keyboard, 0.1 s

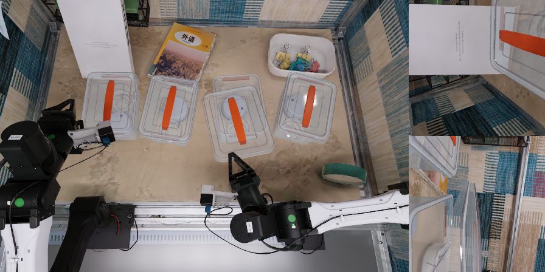R 88 646 138, -33 17 93, -11 -98 14, 10. L -303 596 238, 0 50 87, -1 87 -50, 62. Camera 877, 2 96 30, 100 -3 0

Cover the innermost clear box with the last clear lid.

R> d4 f2 w8 e1 x10
